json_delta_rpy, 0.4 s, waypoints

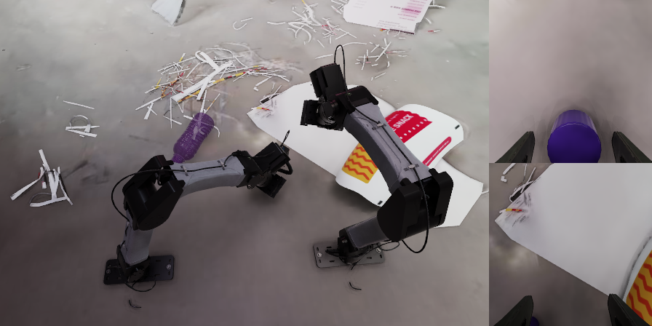R 348 -248 212, 52 -6 -85, -22 -97 -6, 69. L 242 -99 41, 31 -30 -90, -70 -72 0, 69. Camera -165 -10 898, 49 -1 -87, -7 -100 -2

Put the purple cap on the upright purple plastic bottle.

{"right": {"position": {"x": -1.3, "y": -2.3, "z": -0.6}, "rotation": {"roll": -0.2, "pitch": 0.3, "yaw": -0.2}, "grip": 0.76}, "left": {"position": {"x": -15.6, "y": 21.7, "z": 34.5}, "rotation": {"roll": 1.6, "pitch": 0.8, "yaw": 0.0}}}
